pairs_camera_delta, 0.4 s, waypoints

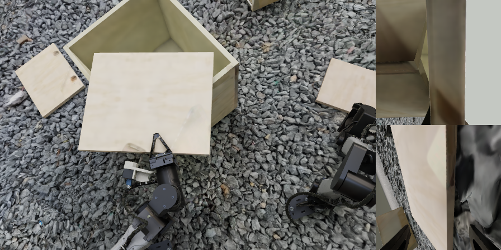R 605 -40 1157, 44 -43 79, -24 80 56, 75. L -82 37 868, -26 -91 32, -12 -30 -95, 17. Camera 1191, -13 -31 -94

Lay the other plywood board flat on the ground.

R: position x=+0 y=+0 z=+0 rotation rx=+0.0 ry=-0.1 rz=+0.0 grip=-1 | L: position x=-6 y=-4 z=-26 rotation rx=+3.2 ry=-1.2 rz=-0.1 grip=-17
